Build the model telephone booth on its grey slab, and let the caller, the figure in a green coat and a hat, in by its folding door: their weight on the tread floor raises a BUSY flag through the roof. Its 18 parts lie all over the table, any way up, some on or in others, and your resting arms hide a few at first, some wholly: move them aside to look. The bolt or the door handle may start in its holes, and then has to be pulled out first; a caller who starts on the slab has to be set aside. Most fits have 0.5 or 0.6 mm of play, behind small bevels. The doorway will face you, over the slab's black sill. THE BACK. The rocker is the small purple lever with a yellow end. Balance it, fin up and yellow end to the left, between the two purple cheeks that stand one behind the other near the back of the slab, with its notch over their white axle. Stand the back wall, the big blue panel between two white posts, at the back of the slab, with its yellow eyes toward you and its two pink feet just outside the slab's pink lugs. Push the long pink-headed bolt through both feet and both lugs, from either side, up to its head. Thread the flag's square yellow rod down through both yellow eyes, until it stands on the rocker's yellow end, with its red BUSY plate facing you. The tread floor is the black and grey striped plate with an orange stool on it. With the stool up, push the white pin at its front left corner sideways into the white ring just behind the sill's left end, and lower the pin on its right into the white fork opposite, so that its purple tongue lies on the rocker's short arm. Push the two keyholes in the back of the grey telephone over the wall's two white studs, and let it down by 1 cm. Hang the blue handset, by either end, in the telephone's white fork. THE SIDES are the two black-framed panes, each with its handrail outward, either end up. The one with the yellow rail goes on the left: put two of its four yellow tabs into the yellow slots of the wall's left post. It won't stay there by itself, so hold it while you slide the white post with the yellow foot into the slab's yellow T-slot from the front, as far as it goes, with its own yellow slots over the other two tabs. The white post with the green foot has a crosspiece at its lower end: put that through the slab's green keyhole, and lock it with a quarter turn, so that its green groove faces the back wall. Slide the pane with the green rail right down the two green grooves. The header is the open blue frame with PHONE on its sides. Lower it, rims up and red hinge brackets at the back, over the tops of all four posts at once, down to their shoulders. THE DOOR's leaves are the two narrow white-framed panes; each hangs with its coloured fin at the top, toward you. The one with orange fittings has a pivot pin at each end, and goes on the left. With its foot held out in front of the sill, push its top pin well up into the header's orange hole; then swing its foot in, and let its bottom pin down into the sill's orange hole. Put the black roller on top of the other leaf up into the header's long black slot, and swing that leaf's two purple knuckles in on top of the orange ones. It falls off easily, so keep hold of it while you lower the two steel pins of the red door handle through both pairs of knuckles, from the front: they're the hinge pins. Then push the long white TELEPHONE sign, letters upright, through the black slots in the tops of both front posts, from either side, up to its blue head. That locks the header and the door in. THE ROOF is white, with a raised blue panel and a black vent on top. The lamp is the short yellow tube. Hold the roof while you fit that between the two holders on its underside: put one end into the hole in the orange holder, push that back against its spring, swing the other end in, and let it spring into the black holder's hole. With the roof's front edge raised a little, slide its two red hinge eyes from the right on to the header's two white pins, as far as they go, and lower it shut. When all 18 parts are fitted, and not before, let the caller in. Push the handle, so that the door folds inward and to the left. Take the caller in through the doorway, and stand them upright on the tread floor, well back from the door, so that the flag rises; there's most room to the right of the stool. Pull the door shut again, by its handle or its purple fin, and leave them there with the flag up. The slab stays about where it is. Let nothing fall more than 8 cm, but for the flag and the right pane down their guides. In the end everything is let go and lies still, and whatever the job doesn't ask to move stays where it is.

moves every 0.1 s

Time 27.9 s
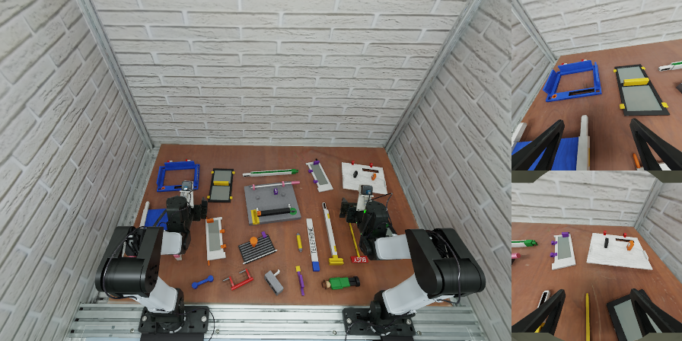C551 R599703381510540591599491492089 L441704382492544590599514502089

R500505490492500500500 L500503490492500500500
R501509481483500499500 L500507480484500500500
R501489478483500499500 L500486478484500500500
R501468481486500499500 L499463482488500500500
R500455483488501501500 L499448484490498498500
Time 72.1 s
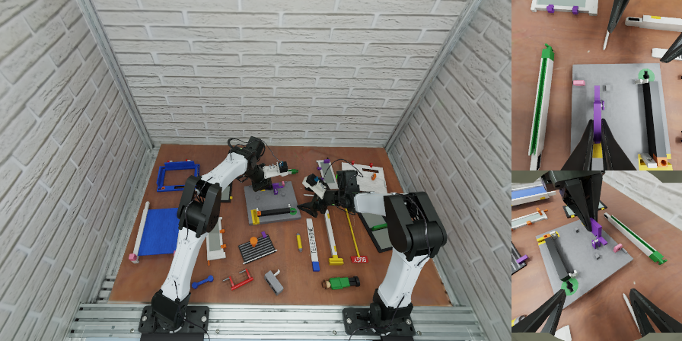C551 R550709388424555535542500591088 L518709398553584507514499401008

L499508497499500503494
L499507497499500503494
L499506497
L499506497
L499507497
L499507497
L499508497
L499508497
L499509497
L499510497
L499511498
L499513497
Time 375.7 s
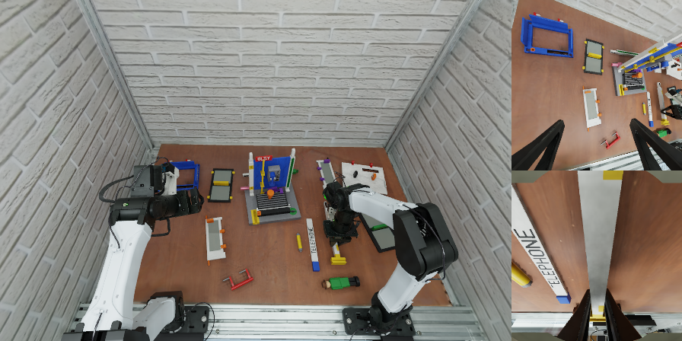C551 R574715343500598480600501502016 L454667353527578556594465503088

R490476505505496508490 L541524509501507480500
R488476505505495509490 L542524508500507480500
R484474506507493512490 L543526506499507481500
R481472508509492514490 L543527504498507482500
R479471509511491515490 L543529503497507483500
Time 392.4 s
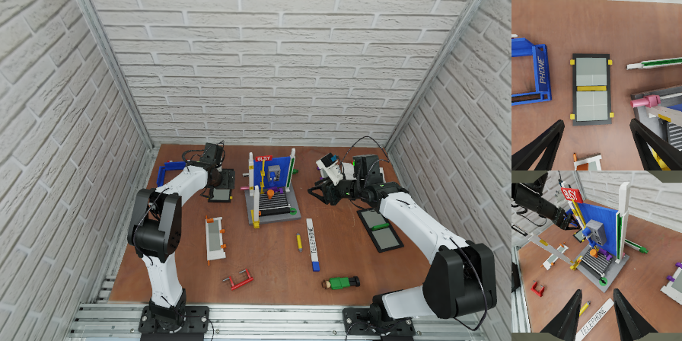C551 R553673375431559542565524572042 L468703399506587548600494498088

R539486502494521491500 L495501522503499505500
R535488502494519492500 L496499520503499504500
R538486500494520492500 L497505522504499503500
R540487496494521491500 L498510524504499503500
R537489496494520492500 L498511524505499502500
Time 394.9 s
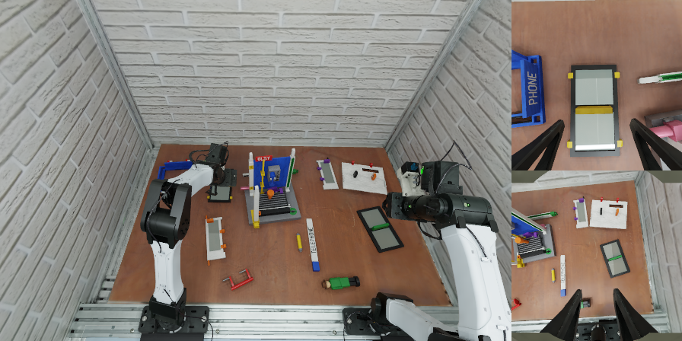C551 R602656347501585552600503494042 L467711408501586550600499498088

R511488501503506497500
R511487501504506497500
R510486502505506497500
R508488503504505498500
R507490504503505498500
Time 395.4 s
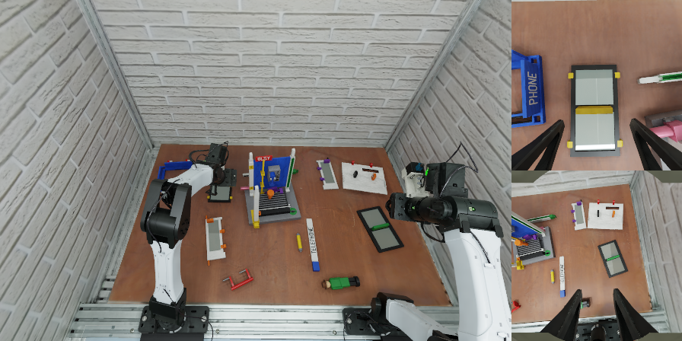C551 R604655346503584554600503491042 L467711408501586550600499498088

R507492505502505498500
R507493505502504498500
R507493505502504498500
R506493505502504498500
R505495505502503498500
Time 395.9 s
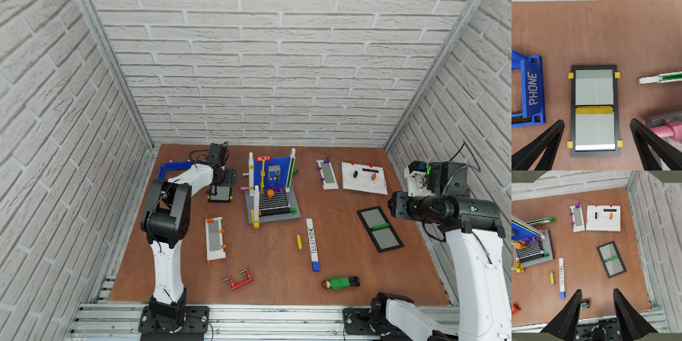C551 R605653346505583555599502489042 L467711408501586550600499498088

R504498504
R502500504
R501499503
R500499503
R499498502
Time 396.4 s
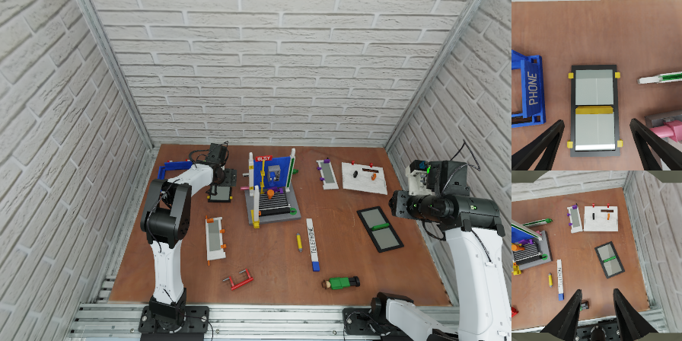C551 R605653347506583555599501487042 L467711408501586550600499498088

R499499502
R500499501
hold
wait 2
L498508503
L496514505500499500500
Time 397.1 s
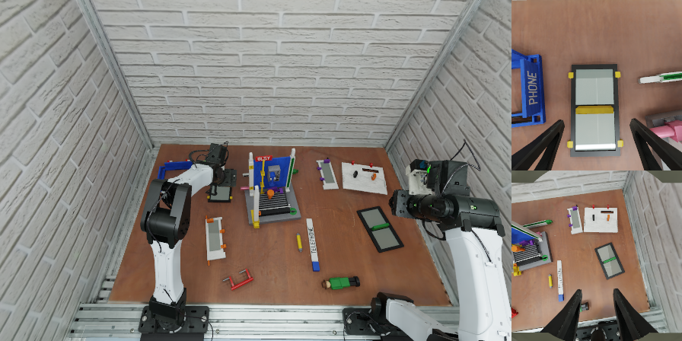C551 R606653347507583556599501487042 L467711408501587550600499498088

L495517506
L496516507
L499511507
L500509507
L501507506
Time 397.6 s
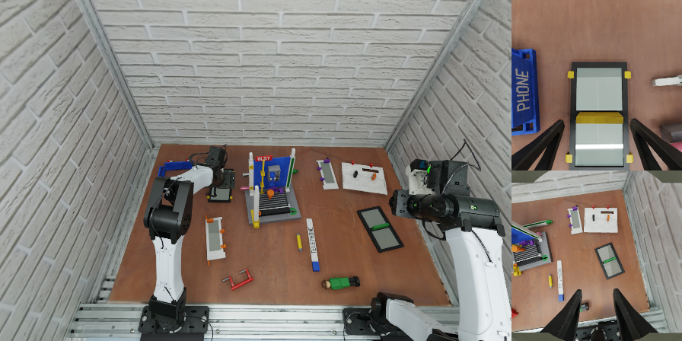C551 R606653347507583556599501487042 L465717410500587549600500500088

L501508505
L501508505
L501509505
L501507504
L501504504
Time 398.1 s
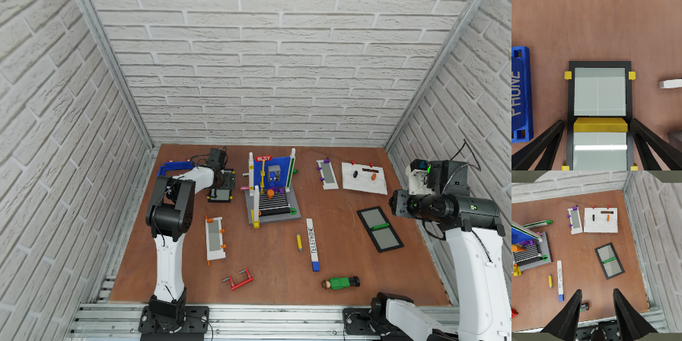C551 R606653347507583556599501487042 L465720410500587549600500500088

L502501503
L502500503
L502501502
L502501502
L502501501
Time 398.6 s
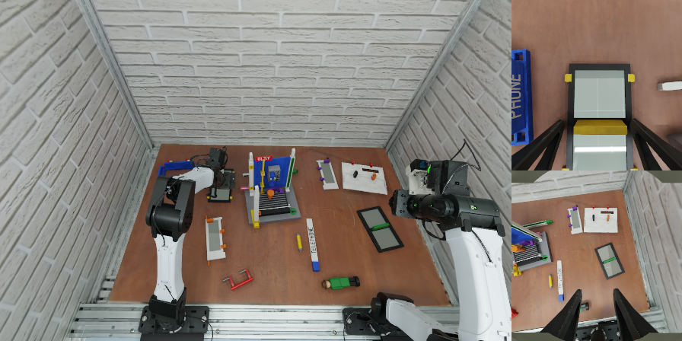C551 R606653347507583556599501487042 L465720411500587550600500500088

L501502500500500500463
L501503499499500500463
L501503498499500500480
L500503498499500500489
L500503498499500500488
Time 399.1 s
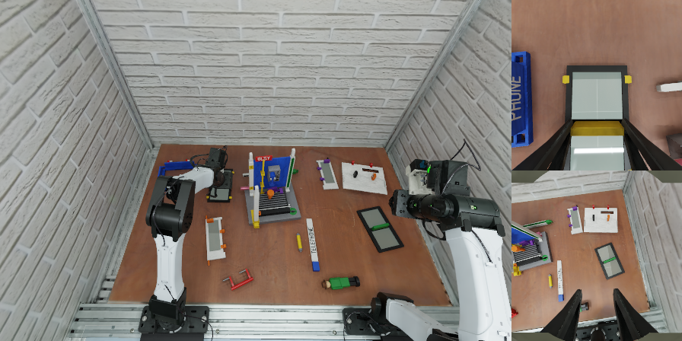C551 R606653347507583556599501487042 L465720412501586551600499500064

L500503498499500500488
L500503498
L500503498
L500503498
L500503498
L500503498
L500502498
L500503498
L500503498
L500502498
L500502498
L500502498
L500502498
L500502498
L500502498
L500502498
L500502498
L499496494497500500490
L498490490495500501490
L498481489495500501490
L498471489495500501490
L497461488496500501490
L496451487
L494445488501500500490
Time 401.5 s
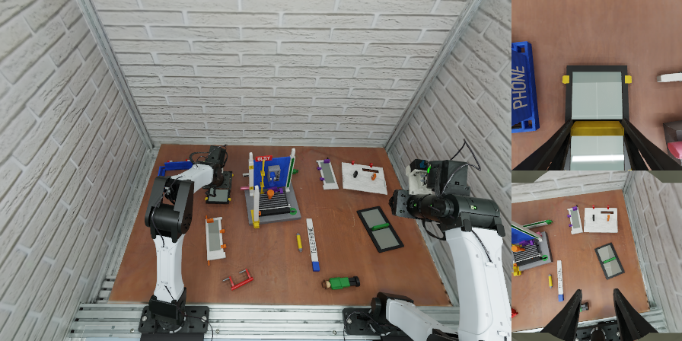C551 R606653347507583556599501487042 L465718407500590543600501500064

L493440492504500499490
L491438499509500499490
L489439502511500499490
L487444502511501499490
L487451499509501499490
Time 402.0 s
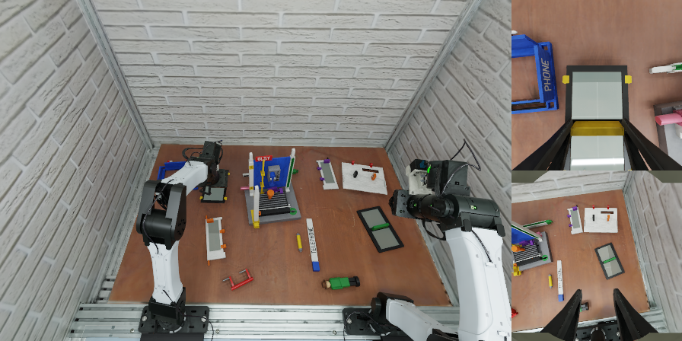C551 R606653347507583556599501487042 L461709403500591542600500500064

L486456497508501499490
L486457496508501499490
L486457495509501499490
L486457495509501499490
L486458496510501499490
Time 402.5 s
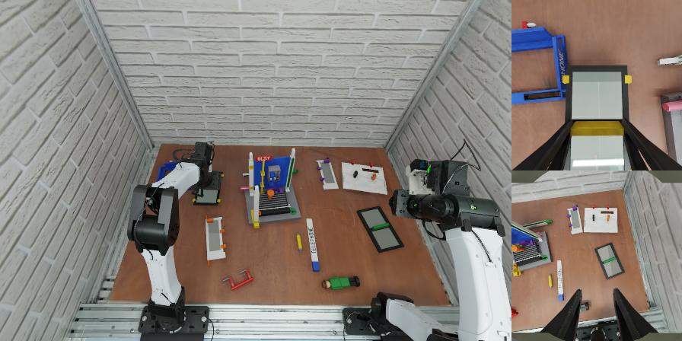C551 R606653347507583556599501487042 L456706399499591541600501500064

L486459496510501499490
L486461496510502499490
L485462497510502499490
L485462497511502500490
L485463497511502500490
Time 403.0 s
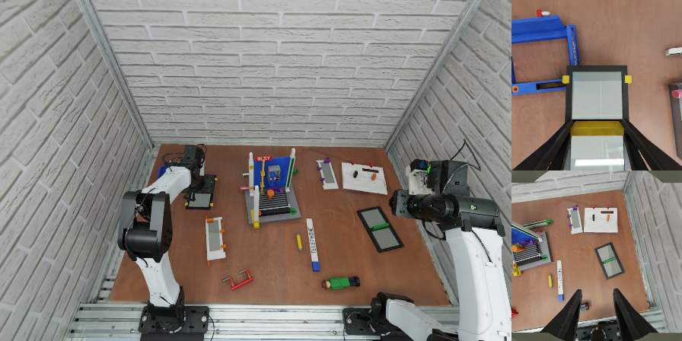C551 R606653347507583556599501487042 L450705393500592540600500500064

L485464497511502500490
L485464498512502499490
L484465499513502499490
L485466500514503499490
L481468495515504500490
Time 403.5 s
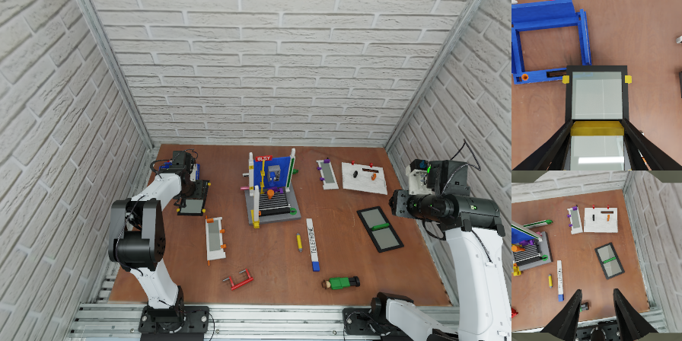C551 R606653347507583556599501487042 L443705386501592540600499499064

L477471490515505500490
L474474484515504501490
L473476484515504501490
L478477488515504502490
L481479489514503502490
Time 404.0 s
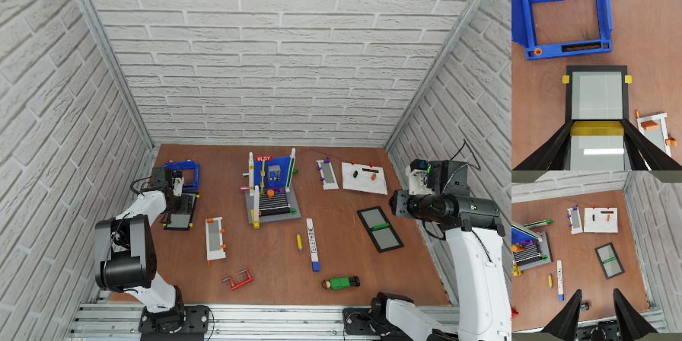C551 R606653347507583556599501487042 L433709373502591542600498499064

L482481488513502502490
L484482489513501502490
L485481492512501502490
L488479499513501503490
L489478503514501503490
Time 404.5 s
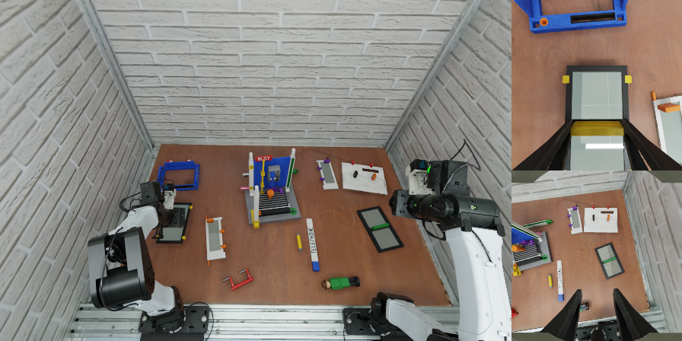C551 R606653347507583556599501487042 L428712363502591542600498500064

L490481508515501503490
L491485511515500503490
L492489516515501504490
L494490518514501504490
L494486520513501503490
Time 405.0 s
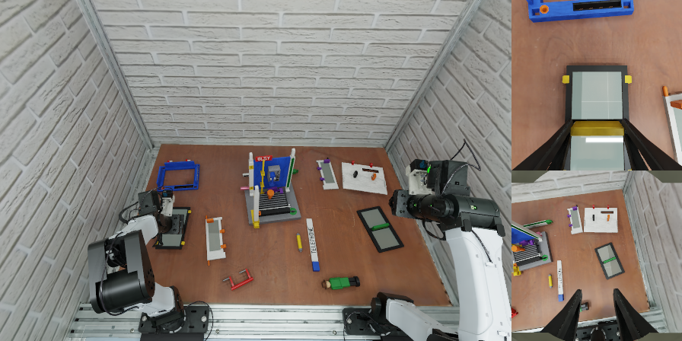C551 R606653347507583556599501487042 L426717360501589546600499501064

L494487518511501502490
L495488515509501502490
L497490512508501502490
L498490511507501501490
L497490511507501501490
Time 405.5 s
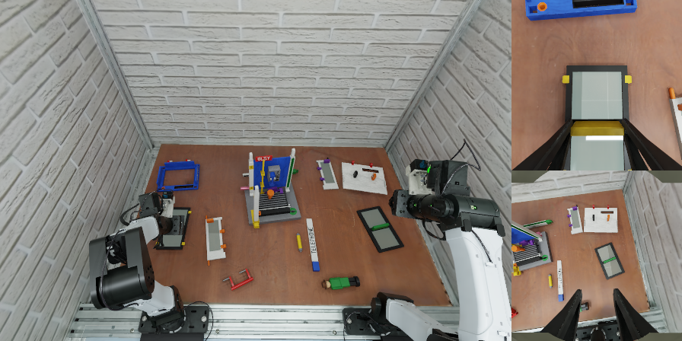C551 R606653347507583556599501487042 L426719361501588547600499501064

L498491509506501501490
L499493507505501501490
L499492506504501500490
L499492506504501500490
L499491506503501500490
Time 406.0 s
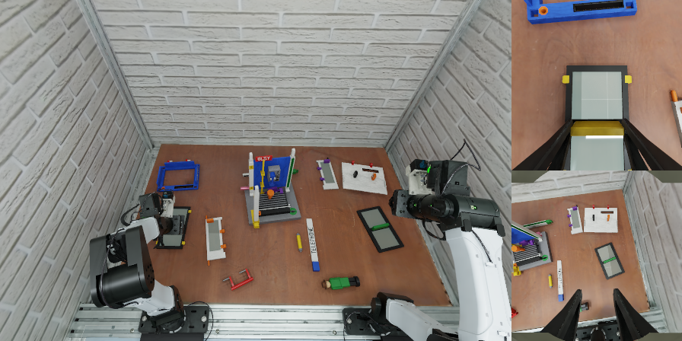C551 R606653347507583556599501487042 L426719362500587549600499501064

L499491505503501500490
L499491505
L499491504
L499491505
L500492505
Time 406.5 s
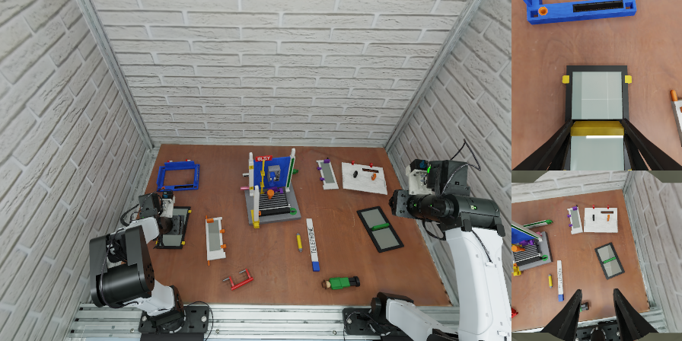C551 R606653347507583556599501487042 L426719362501587549600499500064

L500492505
L500492504
L499492505
L499493505
L498493506503499501490
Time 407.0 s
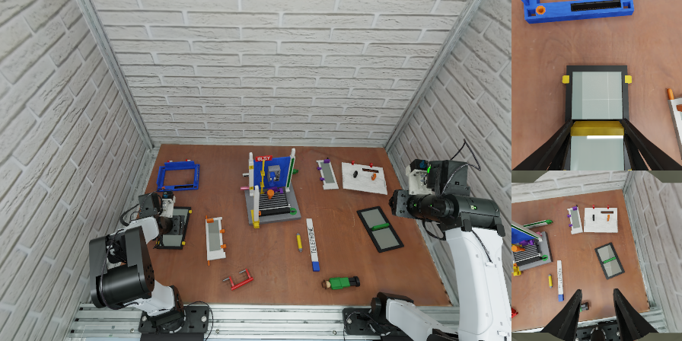C551 R606653347507583556599501487042 L426719362502587549600498500064

L497494506503499502490
L497495505503499501490
L498496504
L498498503
L498498503
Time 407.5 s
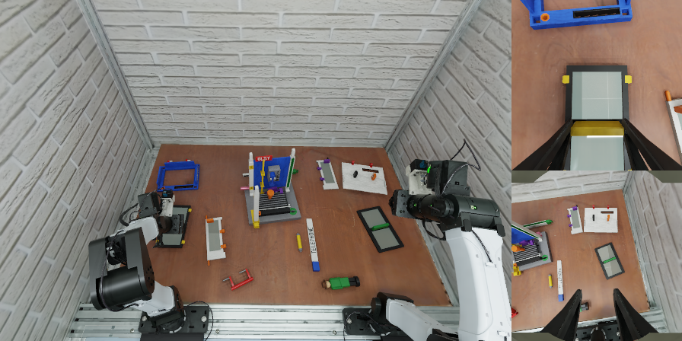C551 R606653347507583556599501487042 L426718362502586550600499500064

L498499503
hold
hold
hold
hold
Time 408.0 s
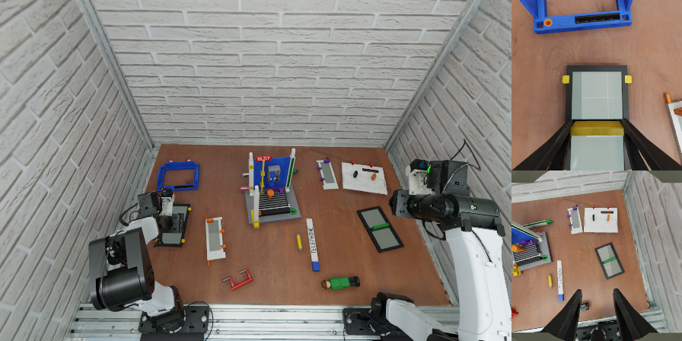C551 R606653347507583556599501487042 L426717363501586551600499500064

hold
L500503499
L500506499
L499509499
L500512497
L500515495
L501519493496500500490
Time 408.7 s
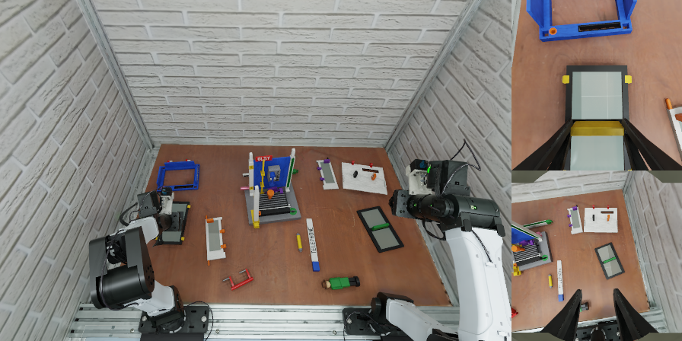C551 R606653347507583556599501487042 L425717365500584554600500500064

L502519491495500500490
L502517490495500500490
L502515490495500499490
L503514490495500499490
L503514490495500499490
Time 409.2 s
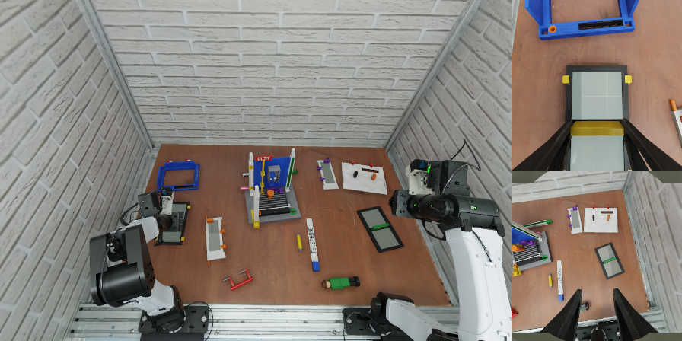C551 R606653347507583556599501487042 L425718365500584554600500500064

L503514490495500499490
L503512491496500499490
L502509493497500500490
L500500500500500500490
hold
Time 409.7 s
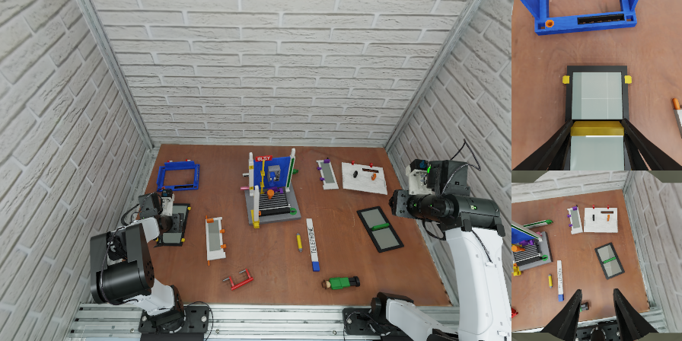C551 R606653347507583556599501487042 L425719365500585553600500501064

hold
hold
L500500500500500500524
L500500500500500500524
L500500500500500500517
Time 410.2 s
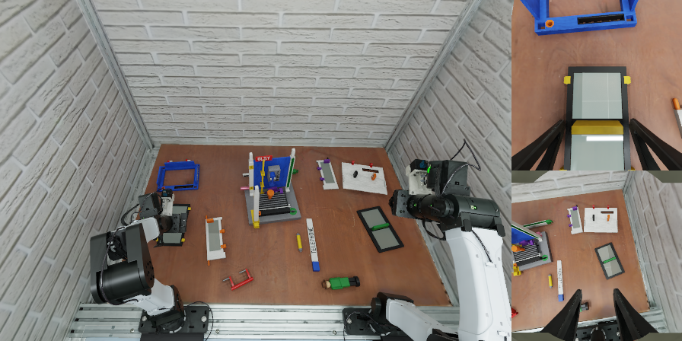C551 R606653347507583556599501487042 L425719365500585553600500501086

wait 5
L502499494497500499500
L503499488495500498500
L504491482494500498500
L504482480494499498500
L501471482495494497500
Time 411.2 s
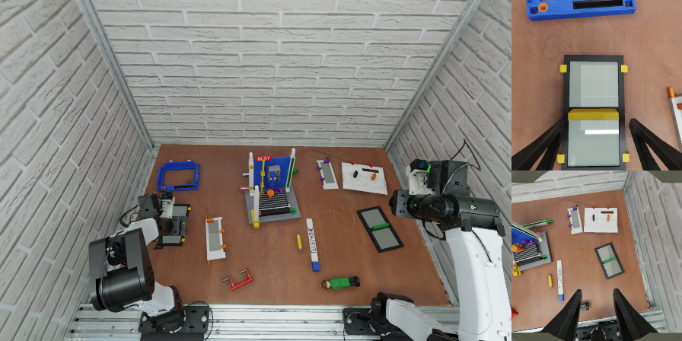C551 R606653347507583556599501487042 L426718360501588548600498501086

L498466485496488497500
L497472490494481495460
L499479491493476494460
L502485492491473494465
L504486492490471494485
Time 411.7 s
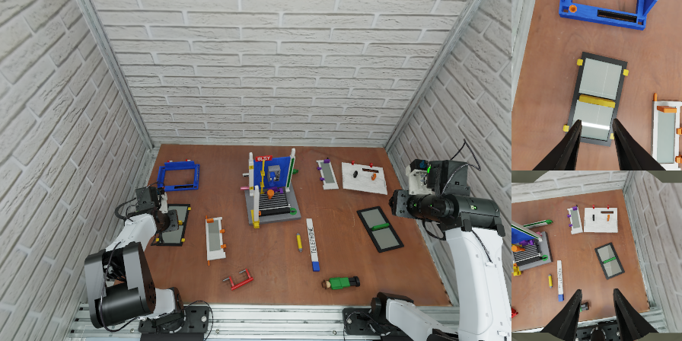C551 R606653347507583556599501487042 L426709358496591542597493524037

L503486493491471495492
L501488494492470496500
L500493492491470497500
L500495492491470498500
L499495493492470500500
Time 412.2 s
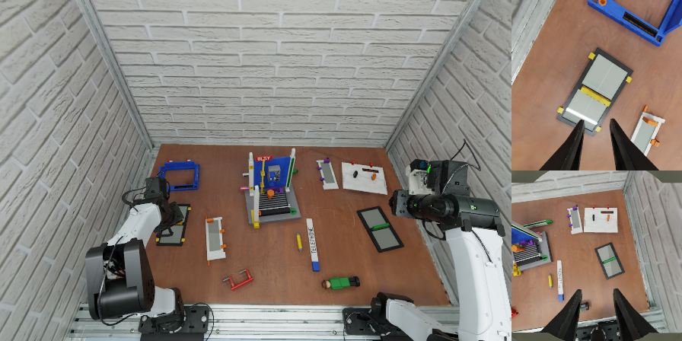C551 R606653347507583556599501487042 L428706358488594532583492555033

L498494495493470501500
L497495495494470502500
L496495495494470503500
L495496495495470504500
L494496496495470505500
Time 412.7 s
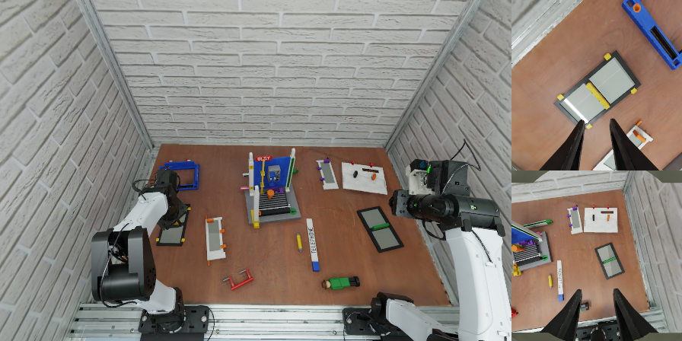C551 R606653347507583556599501487042 L429705359479595521561496579033

L494496496496470507500
L493495496496471508500
L493494495498471509500
L491494495498471510500
L491494495499472511500
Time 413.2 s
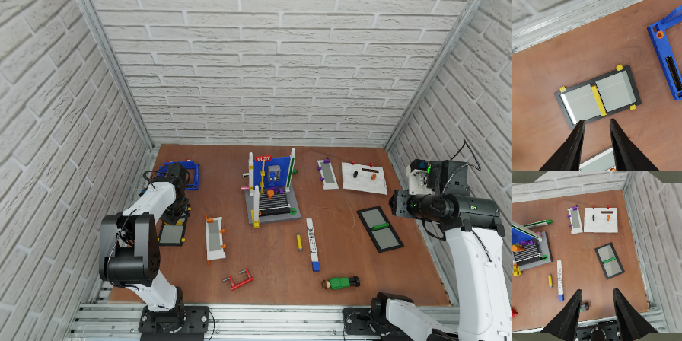C551 R606653347507583556599501487042 L428705362467594512532499595033

L491494496499474512500
L491493496500477512500
L492493496500479512500
L492493497501483511500
L493493499501486510500
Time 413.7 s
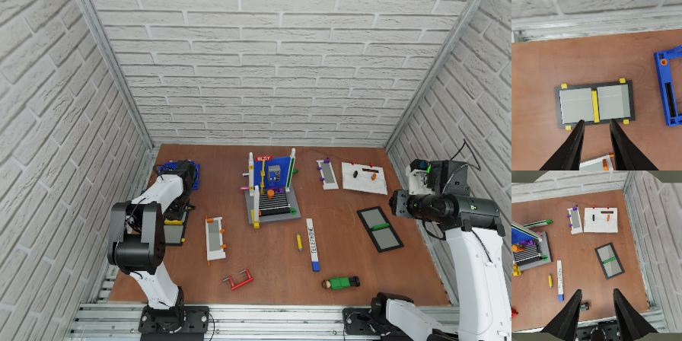C551 R606653347507583556599501487042 L427705364457590505507497600033

L492499501501490509500
L491503503501492507500
L492507502500495506500
L492506500499497505500
L492505496498499505500
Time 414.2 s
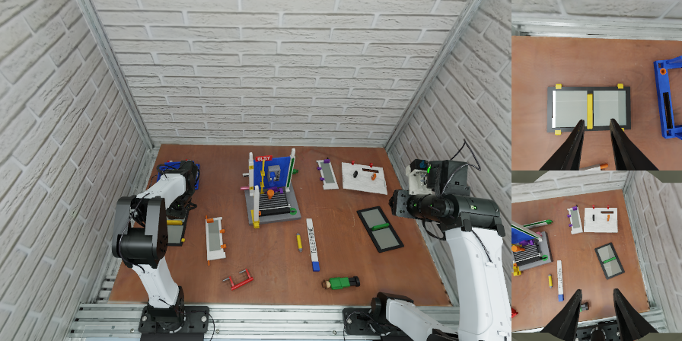C551 R606653347507583556599501487042 L426708367453588505500494600033

L492505492496499504500
L493507489494500504500
L493509487493500504500
L492509486493500504500
L492507487493500504500
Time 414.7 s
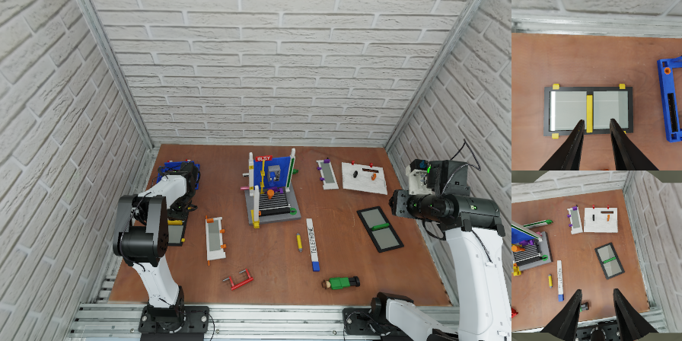C551 R606653347507583556599501487042 L426710367453588505499494600033

L492503489494500504500
L493501490494500504500
L493500489495500504500
L493500489494500504500
L493500489495500504500
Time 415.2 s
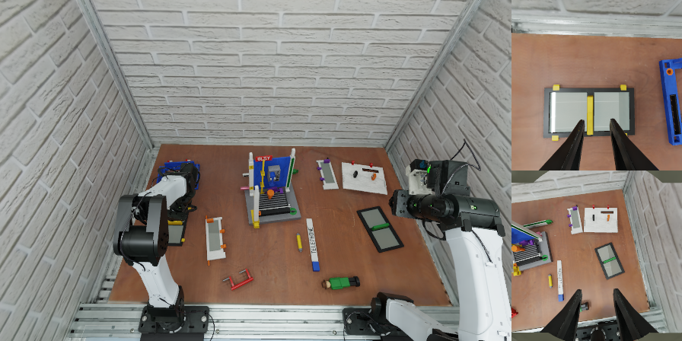C551 R606653347507583556599501487042 L426711367453588504499495600033

L494500490495501503500
L496501491495501502500
L498500493496501501500
L499500496
hold
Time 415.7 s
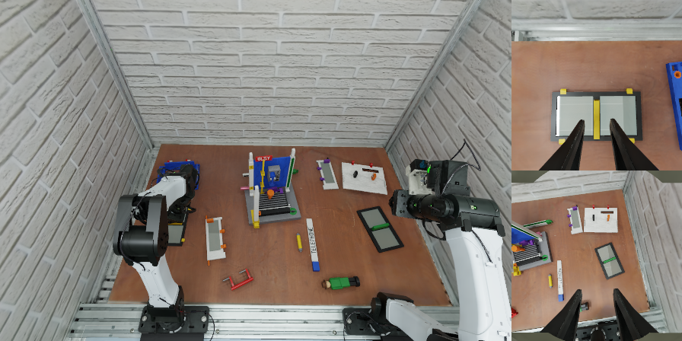C551 R606653347507583556599501487042 L424711364450587501500499600033

hold
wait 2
L498508501
L495515501
L494518502
L495516505
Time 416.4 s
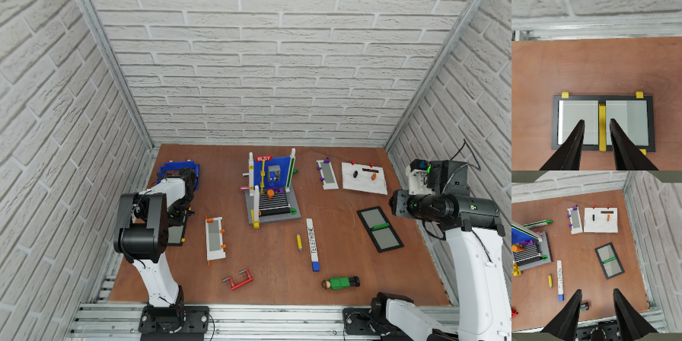C551 R606653347507583556599501487042 L422715362450587497500503600033

L497512508504500500500
L498509509504500500500
L498507508504500500500
L497507507504500500500
L497507506504500500500
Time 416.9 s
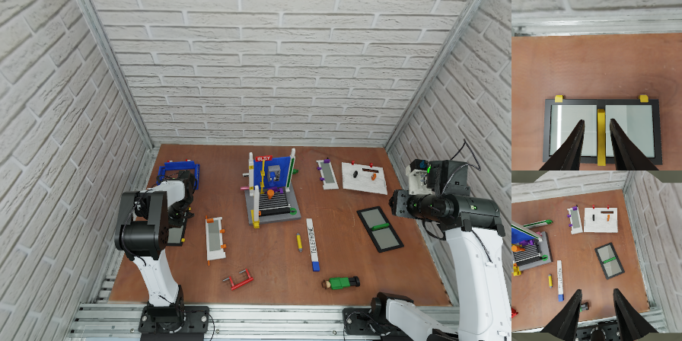C551 R606653347507583556599501487042 L421718363450587498499502600033

L497508506503500500500
L498507506
L499504507
L500501506503500500500
L500500506503500500500
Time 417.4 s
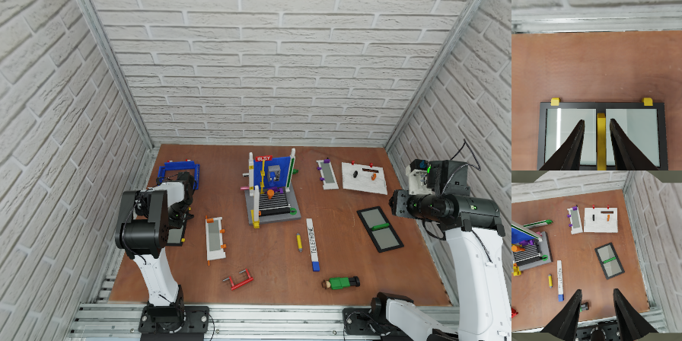C551 R606653347507583556599501487042 L421721363450587498499502600033

L500500505
L500500505
L500500504
L500500503502500500468
L500500501501500500468
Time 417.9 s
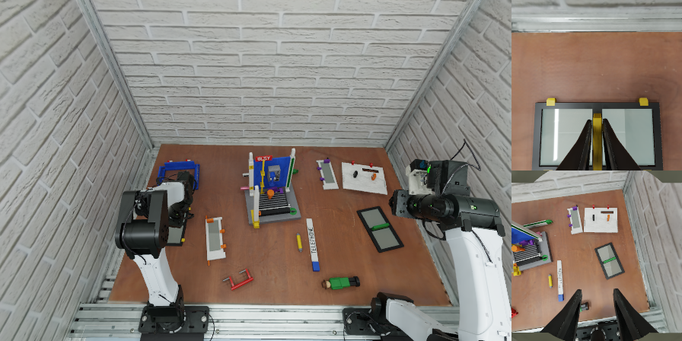C551 R606653347507583556599501487042 L421721364450587500499500600013

L500500500500500500488
L500500500500500500492
L500500500500500500492
L500500500500500500492
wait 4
L501493496498500500491
L501486492496500500491
L501480493497500500491
L501473493
L502469498500500498491
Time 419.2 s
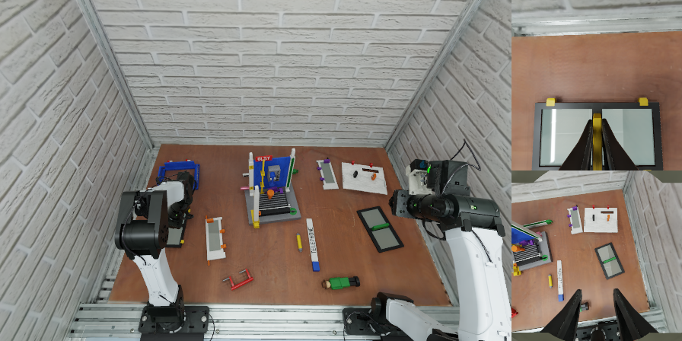C551 R606653347507583556599501487042 L421719361450587496500504600010

L504465504504500497491
L508464510508500494491
L513466511511501490491
L520464511515502485491
L525460511518503482491
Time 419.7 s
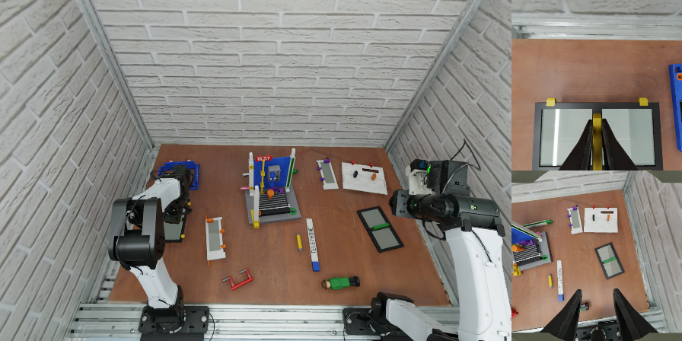C551 R606653347507583556599501487042 L423710364457590505500494600010

L527458513521504480491
L529461514523505480491
L530467517523506480491
L531469522524508480491
L532470528526509481491
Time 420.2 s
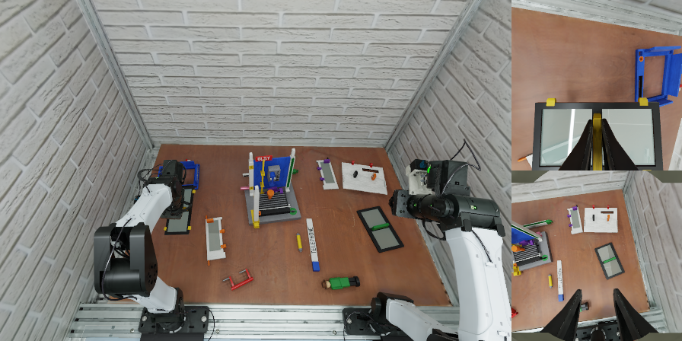C551 R606653347507583556599501487042 L431699367477593528500471596010

L533469531528510481491
L534467534529511481491
L535464536530512481491
L536460538531514482491
L537457537532515482491
